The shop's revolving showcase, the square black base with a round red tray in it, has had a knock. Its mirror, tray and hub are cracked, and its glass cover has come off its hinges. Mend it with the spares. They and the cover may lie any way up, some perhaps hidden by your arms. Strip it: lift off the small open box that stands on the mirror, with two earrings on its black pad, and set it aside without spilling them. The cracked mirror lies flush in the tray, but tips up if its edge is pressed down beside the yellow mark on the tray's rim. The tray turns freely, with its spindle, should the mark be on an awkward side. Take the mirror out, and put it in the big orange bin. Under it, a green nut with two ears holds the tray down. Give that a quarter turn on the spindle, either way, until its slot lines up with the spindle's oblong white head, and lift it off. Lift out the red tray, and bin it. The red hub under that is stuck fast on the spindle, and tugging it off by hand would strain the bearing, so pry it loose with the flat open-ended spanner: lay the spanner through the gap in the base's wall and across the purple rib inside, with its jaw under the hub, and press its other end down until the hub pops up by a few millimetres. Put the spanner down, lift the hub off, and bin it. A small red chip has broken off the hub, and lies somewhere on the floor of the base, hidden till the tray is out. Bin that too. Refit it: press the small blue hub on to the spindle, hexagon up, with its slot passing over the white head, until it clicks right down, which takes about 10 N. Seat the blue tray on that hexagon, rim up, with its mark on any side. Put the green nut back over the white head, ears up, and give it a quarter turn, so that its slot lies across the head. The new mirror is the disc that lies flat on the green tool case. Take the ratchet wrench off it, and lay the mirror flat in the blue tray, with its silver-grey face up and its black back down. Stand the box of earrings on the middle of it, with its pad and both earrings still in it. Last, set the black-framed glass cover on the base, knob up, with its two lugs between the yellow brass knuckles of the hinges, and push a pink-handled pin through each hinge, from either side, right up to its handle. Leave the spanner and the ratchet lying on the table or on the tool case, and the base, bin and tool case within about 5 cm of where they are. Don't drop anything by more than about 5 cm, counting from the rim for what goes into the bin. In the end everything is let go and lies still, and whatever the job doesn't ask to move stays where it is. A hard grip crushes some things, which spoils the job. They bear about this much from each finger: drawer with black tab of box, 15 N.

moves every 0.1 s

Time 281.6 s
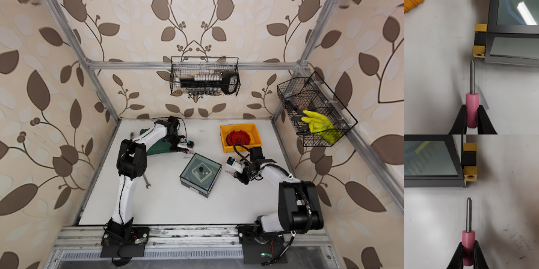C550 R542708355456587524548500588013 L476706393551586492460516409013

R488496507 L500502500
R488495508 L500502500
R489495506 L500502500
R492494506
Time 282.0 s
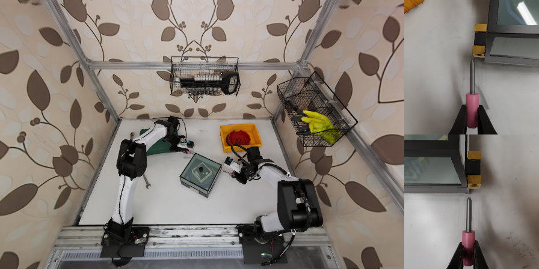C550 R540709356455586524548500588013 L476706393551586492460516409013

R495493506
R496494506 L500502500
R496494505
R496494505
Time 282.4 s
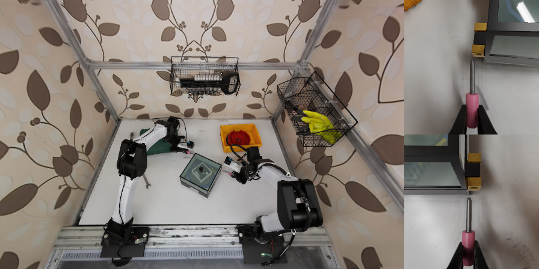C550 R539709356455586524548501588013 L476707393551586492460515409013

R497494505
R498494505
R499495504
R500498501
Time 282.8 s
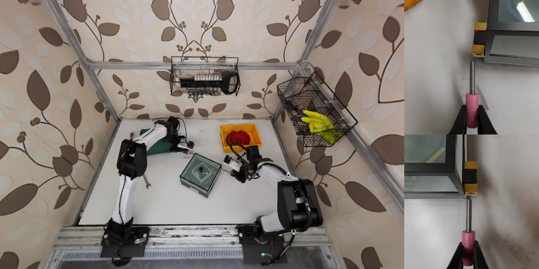C550 R539708357455586525548500588013 L476707393551586492460515409013

hold
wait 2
L498501501500505499490
L496502502500511499490
L498501501500510499490
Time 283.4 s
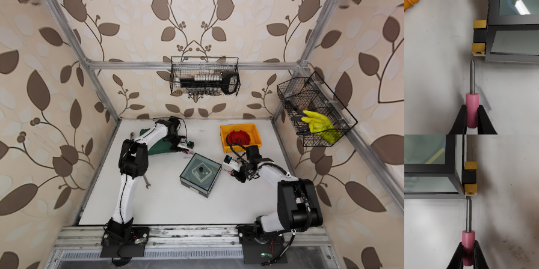C550 R539707357455586525548500588013 L477708394551586491457516411013

L500499496499507499490
L500496492498504499490
L501495494
L501495496
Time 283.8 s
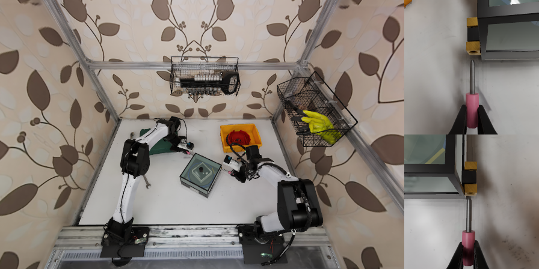C550 R539707357455586525548500588013 L477709393550586488452515414013

L500495498
L500495498
L500495498
L500495498
L501495498
L501495499
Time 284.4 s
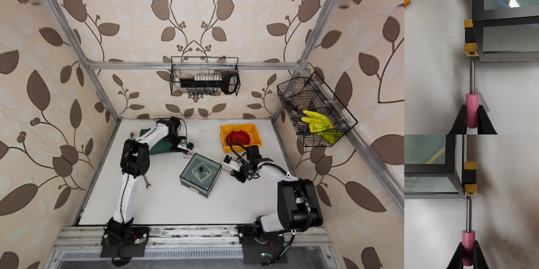C550 R539707357455586525548500588013 L477709393550586487452515414013

L501495500
L501496501
L501496501
L500497501
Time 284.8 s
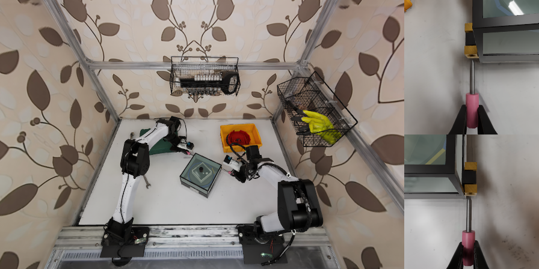C550 R539707357455586525548500588013 L477708393551585486452515414013

L500498501
L500498501
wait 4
R500500502 L500498500
R500500503 L501497500
R499500504 L501497500
R498500504 L502497499
R496500505 L503498498
R495500507 L505498497
R493500508 L507498496
R491500509 L509498495
R493499510 L507498496
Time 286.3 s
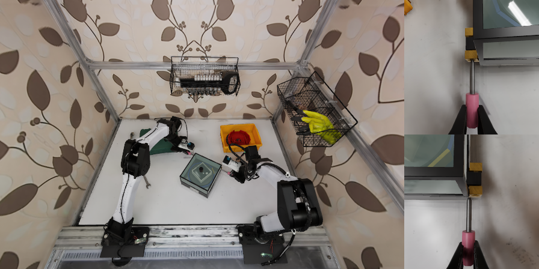C550 R537708357455586524547501588013 L478708392551585486451515414013

R495498511 L505498497
R497497511 L503498498
R497497511 L502498499
R497497511 L501498498
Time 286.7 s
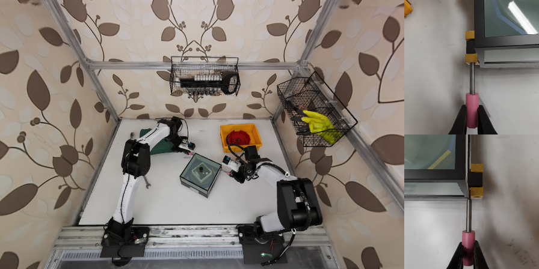C550 R537708357455586523548502588013 L479708392551585486451515414013

R498497511 L501498498
R497497511 L501497498
R497497509 L502496500
R497496508 L501498500
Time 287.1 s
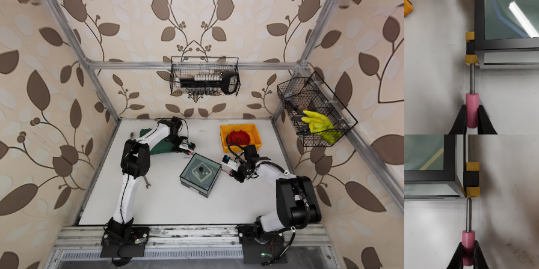C550 R537708357456587523548502587013 L479708391551585486452515414013

R497496507503499501490
R497496507503499501490
R497496507503499501490 L501498500
R497496505503499501490
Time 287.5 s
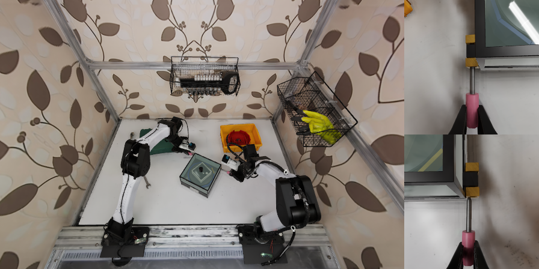C550 R537708358456587523548501588013 L479708391550585487452515414013

R498497504
R498497504
R499497503
R499498502
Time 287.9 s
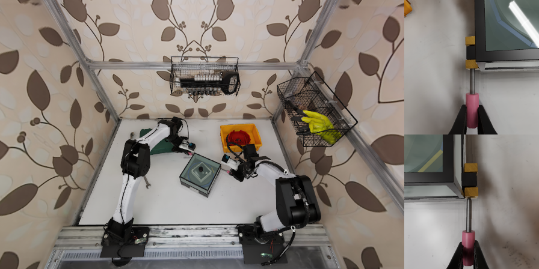C550 R536708360456586525548499588013 L479708391550585487452515414013

R499498501
R501501496
R501501496
R501501496
R501501496
R501501496
R501501496
R500500499499498500490 L500499500500499499490
R499499502500497500490 L500499499500497499490
R499499502500497501490 L500500499500497499490
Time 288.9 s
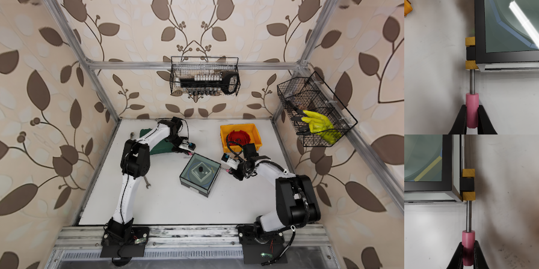C550 R536707360456586525547498588013 L479708391550585487452515413013

R498500503 L501500499
R496500503
R495499503 L502500499
R494499504 L502500498
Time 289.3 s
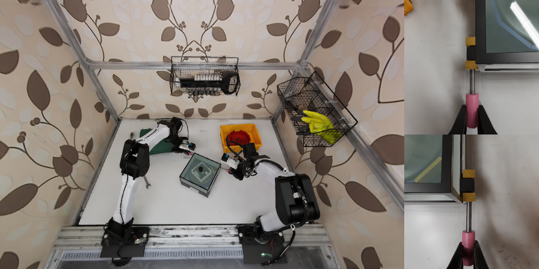C550 R536707361455586525546498589013 L479708391551585488454515413013

R493499504 L502499499
R492499505 L502500499
R493499504 L502500499
R495499503 L502500499
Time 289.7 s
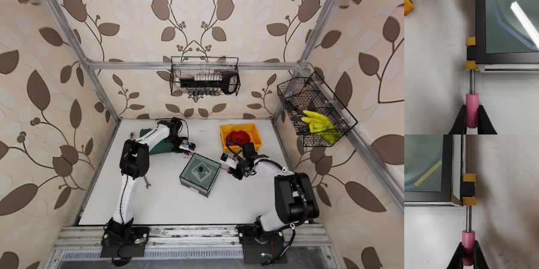C550 R535707361455586524545499589013 L479708391551585488454515412013

R496499503 L502500499
R496499503 L502500499
R496499503 L502500499
R497499503 L502500499
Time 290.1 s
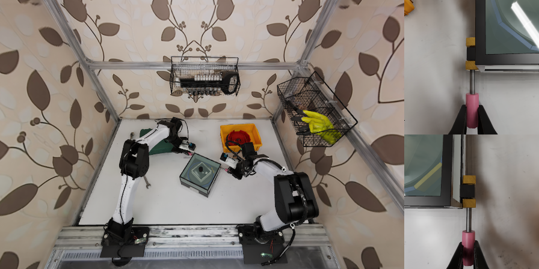C550 R534708361455586524545499589013 L479708391551585488454515412013

R498499502 L502500499
R499499501
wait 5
R496499503 L503500498
R493499504 L507499496
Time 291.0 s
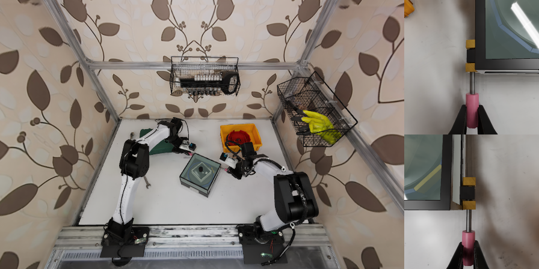C550 R534708362454586524545499589013 L480708390551585488454515412013

R491499506 L509499495
R490498506 L511499495
R493498504 L507499496
R494498504 L505499497
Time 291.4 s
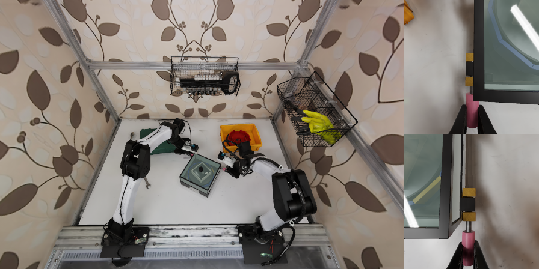C550 R531708363454586524545499589013 L483708389552585488454515413013

R493498504 L505499497
R493498505 L505499498
R493498504 L505499498
R494498504 L504499498
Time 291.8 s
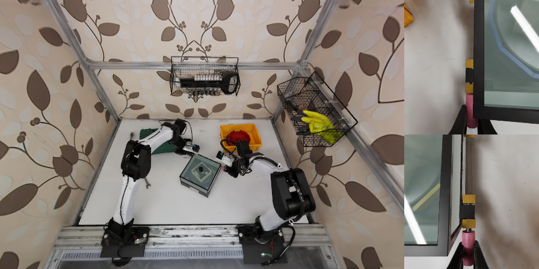C550 R529708364454586524546499589013 L485708388552585487454515412013

R495498503 L503499499
R495498504 L503499499
R496498503 L503499499
R497498502 L503499499
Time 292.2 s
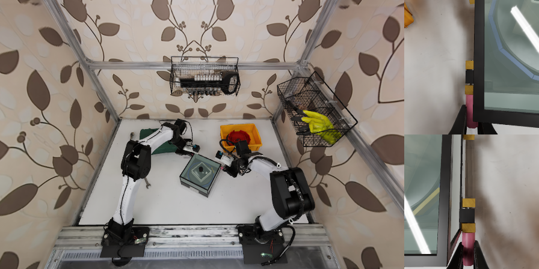C550 R529708364454586524546500589013 L485708388552585487454515412013

R498498502 L503499499
R498498502 L503499499
R498498502 L503499499
R498498502 L503499499
R498498502 L503499499
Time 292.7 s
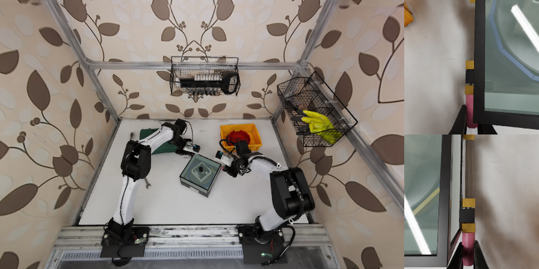C550 R529708364455586524546499589013 L485708388551585488455515412013

R498498502 L503499499
R498499502 L503499499
R498499502 L503499499
R498499502 L502499499
R498499502 L502499499
R498499502 L502499500
R498499502 L502499499
R498499502502499500516 L502499499500501499516
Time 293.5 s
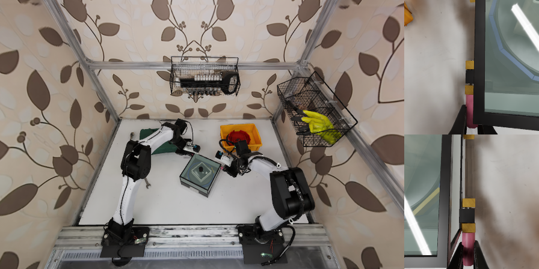C550 R529707364455586524546499589014 L485708388550586488455515412014

R498499502502499500516 L502499499500501499516
R498499502501499500513 L502500499500501499513
R508506495497502498500 L493504503
R507506495497502498500 L493506502
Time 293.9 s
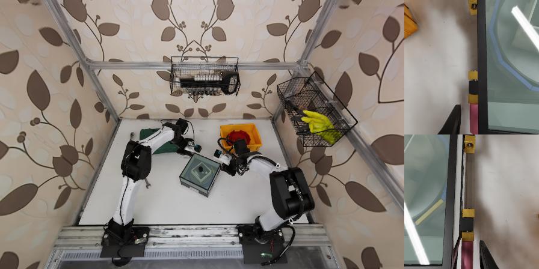C550 R526706366453584526544496590028 L488706387552584489454517413027

R507506495497502498500 L493506502
R507506495497501498500 L493506502
R507506495497501498500 L494506502
R513498491497501498500 L486498504
R519489486497501498500 L479490506
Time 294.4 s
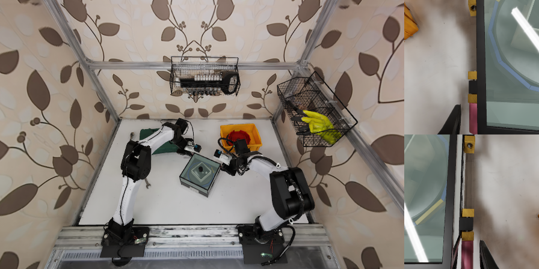C550 R527705366452584526544497590028 L487705387553584488453517413028

R526481482497501498500 L473482508
R529477478497500498500 L468477510
R528477476496499497500 L467476508499500503500
R527479474495498497500 L467476505499501503500
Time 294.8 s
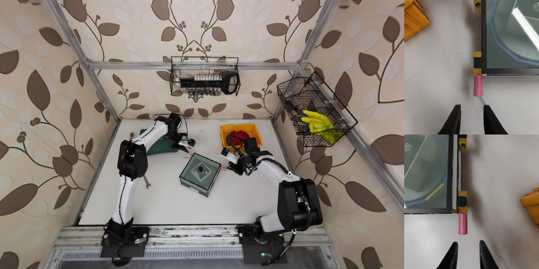C550 R534698364452583529546495588028 L480699391554584489455518413028

R519488478495498497500 L477485501498501503500
R511496481495497497500 L485496497497501504500
R505503484494497497500 L491504494497501504500
R503504487495498497500 L494507495497501504500
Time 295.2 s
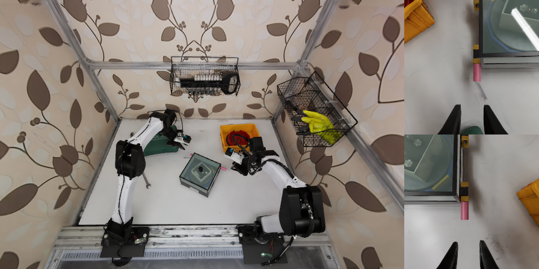C550 R538694361453583528546496589028 L475693392554583489455518412028

R503503490496499498500 L495507497498501504500
R503502491496500498500 L495507498499500503500
R503502493497500498500 L496507500499500503500
R503501495 L496507500
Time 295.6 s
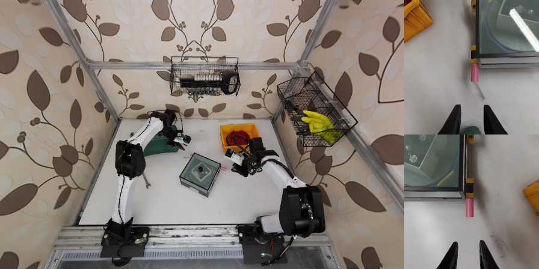C550 R539695359453585525545499589028 L475693392554583488454517413028

R503500498 L496507500
R503500500 L497507501
R502500501 L497506501
R501500502 L498505500
